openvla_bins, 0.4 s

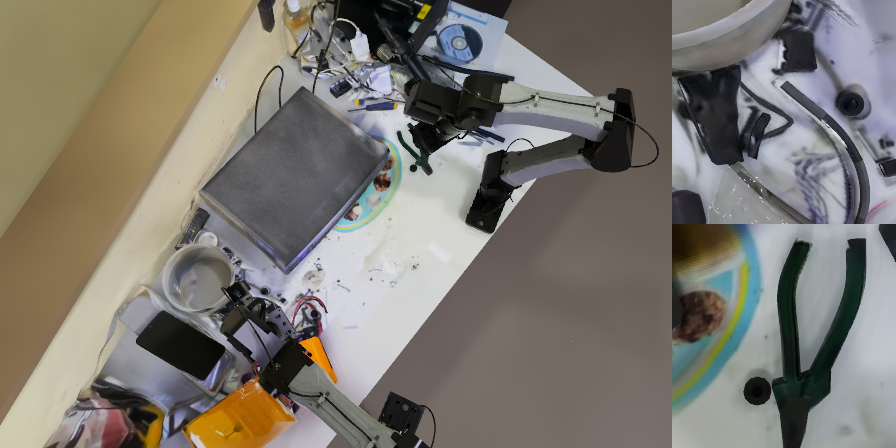R 200 -193 1152, -16 3 99, 80 -57 15, 59. L -155 190 1052, -30 -18 94, 83 -54 16, 37. Camera 1198, -1 -30 -96

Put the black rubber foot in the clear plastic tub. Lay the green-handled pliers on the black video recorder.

133 136 137 127 132 137 161 129 121 144 128 131 138 100
